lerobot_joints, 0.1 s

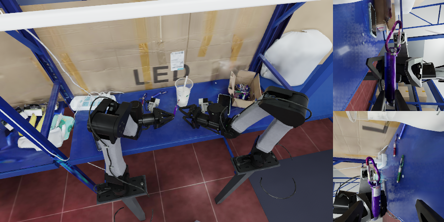R joints 46 90 19 58 0 79, 268 -25 104, 68 69 -25, -4 -30 -95, 75. L joints -23 104 27 65 65 -73, 254 39 114, 2 -99 -11, -11 -11 99, 14. Camera -248 159 815, 61 -12 -79, -19 -98 -1
{"right_j1.pos": 46.2, "right_j2.pos": 90.3, "right_j3.pos": 18.8, "right_j4.pos": 58.1, "right_j5.pos": 0.4, "right_j6.pos": 78.8, "right_grip.pos": 81, "left_j1.pos": -23.1, "left_j2.pos": 104.0, "left_j3.pos": 27.4, "left_j4.pos": 65.2, "left_j5.pos": 64.6, "left_j6.pos": -72.7, "left_grip.pos": 15}

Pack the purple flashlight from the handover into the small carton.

{"right_j1.pos": 47.6, "right_j2.pos": 94.8, "right_j3.pos": 23.4, "right_j4.pos": 67.1, "right_j5.pos": 3.5, "right_j6.pos": 80.0, "right_grip.pos": 82, "left_j1.pos": -23.2, "left_j2.pos": 103.4, "left_j3.pos": 28.1, "left_j4.pos": 70.1, "left_j5.pos": 62.6, "left_j6.pos": -75.0, "left_grip.pos": 0}
